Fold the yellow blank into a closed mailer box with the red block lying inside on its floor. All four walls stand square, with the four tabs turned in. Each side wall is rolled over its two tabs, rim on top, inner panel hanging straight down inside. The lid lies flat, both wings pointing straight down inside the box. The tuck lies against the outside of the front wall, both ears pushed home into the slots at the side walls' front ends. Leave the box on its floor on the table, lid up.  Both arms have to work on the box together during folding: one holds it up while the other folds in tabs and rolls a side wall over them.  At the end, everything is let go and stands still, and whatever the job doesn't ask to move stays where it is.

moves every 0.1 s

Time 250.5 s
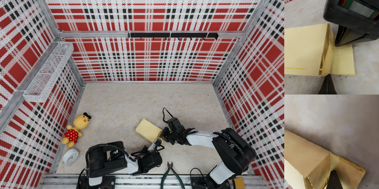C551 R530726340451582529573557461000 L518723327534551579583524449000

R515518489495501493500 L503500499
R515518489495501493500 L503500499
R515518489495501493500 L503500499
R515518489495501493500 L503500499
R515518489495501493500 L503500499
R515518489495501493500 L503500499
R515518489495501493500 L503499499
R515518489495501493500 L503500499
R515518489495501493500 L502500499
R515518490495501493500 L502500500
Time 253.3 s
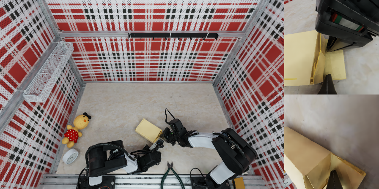C551 R530726340446578532569563464000 L522722327543550575578521441000

R527533481491502486500 L499506502
R528533481491502486500 L499505502
R528533481491502486500 L499504501
R528533481491502486500 L500502501
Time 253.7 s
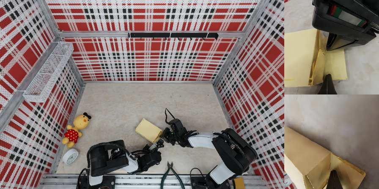C551 R530726340446578532569563464000 L522723327543551575577522441000

R528534481491502486500
R528534481491502486500
R528533481491502486500
R528534480490502486500
R530535479490502485500
R531537477489502485500 L497500501
R532537476489502485500 L495500503
R532538476489502484500 L492500504500498500500
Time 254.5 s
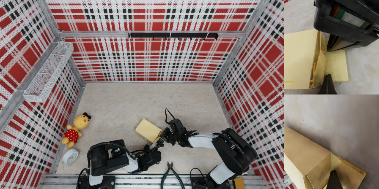C551 R530726340446578532569563464000 L522723328542551575578522441000

R532537476489502484500 L490501504500497501500
R532537476489502484500 L489502503501497502500
R532536476489502484500 L488502503501496502500
R532537476489502484500 L486502504502496503500
R532537476489502484500 L483502506502494503500
R532537476489502484500 L481502507503493504500
R532536476489502484500 L479503509503492505500
R532536476489502484500 L479503508503493505500
R532536476489502484500 L479503508503493505500
R533537476489502484500 L479503508503493505500
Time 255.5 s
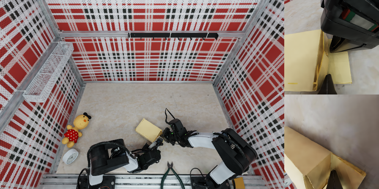C551 R530726340446578532569563464000 L521723329542550576578522442000

R533537476489502484500 L480503508503493505500
R533537476489502484500 L480503507503493505500
R533538475488502484500 L481503506503493505500
R534539474488502483500 L483503505503494505500
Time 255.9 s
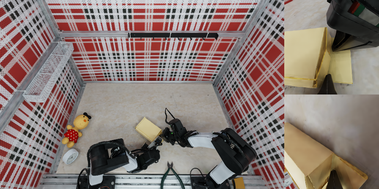C551 R529726340445577532568564465000 L519723330539550577580523444000

R535539473488502483500 L487502505502495504500
R535539473487502482500 L491501504501496503500
R536539473487503482500 L495501502
R536539472487503482500 L498500500
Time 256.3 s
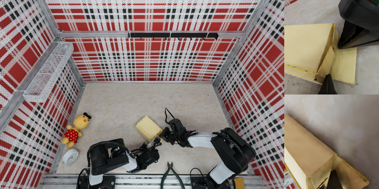C551 R529726341444576533568565465000 L516724331535550579581527448000

R537539472487503482500
R537539472487503482500
R537539472486503482500 L503498499
R537539471486503482500 L504498499
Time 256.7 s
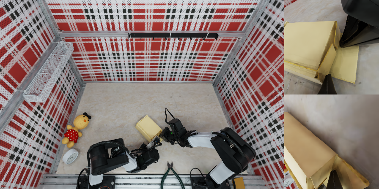C551 R529726341444576533568565465000 L515724331533550580581528448000

R537539471486503482500 L504498499
R537539471487503482500 L504498499
R537539471487503482500 L504498499
R537539471487503482500 L504498500
R537539471486503482500 L504498499
R537539472486503482500 L503498499
R537539471486503482500 L504498499
R537539471486503482500 L503498500
R537539471486503482500 L503498500
R537539471486503482500 L503498500
R537539471486503482500 L503498500
R537539471486503482500 L503498500
R537538471486503482500 L503498500
R536538471486503482500 L503499500
R537539471486503482500 L503499500
R537539471486503482500 L503499500
R537539471486503482500 L502499499
R536538471486503482500 L500499498
R537538471486503482500 L498498497
R537539471486503482500 L497498497
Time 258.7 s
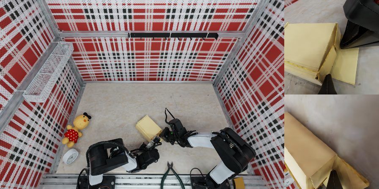C551 R529726341444576533568565465000 L516723331534550580582527449000

R537539471486503482500 L495499496
R537538471486503482500 L493502494
R537539471486503482500 L491503494
R537539471486503482500 L491503493
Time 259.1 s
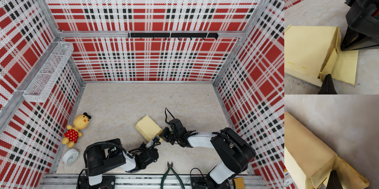C551 R529726341444576533568565465000 L515721331535549580582525449000

R536538471486503482500 L490503493
R537539471486503482500 L490503493
R537539471486503482500 L489504493500501503500
R537539471486503482500 L488505492499501504500
